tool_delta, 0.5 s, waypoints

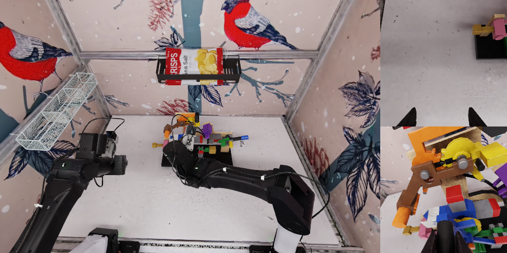R -42 578 476, -8 32 94, 95 32 -3, 21. L -287 587 379, 2 80 60, 100 0 -3, 57. Camera 802, -1 72 70, 100 2 0

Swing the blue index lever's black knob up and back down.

R496495496499500498499 L500500500500500500501
